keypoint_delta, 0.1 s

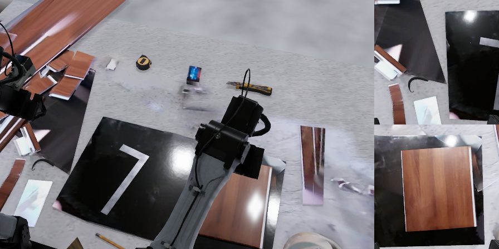R 100 721 458, 13 89 44, 96 0 -29, 92. L -419 723 618, 15 88 44, 95 -1 -31, 92. Camera 1035, 0 79 61, 100 0 0

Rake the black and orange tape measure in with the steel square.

L507510494462499514539498490
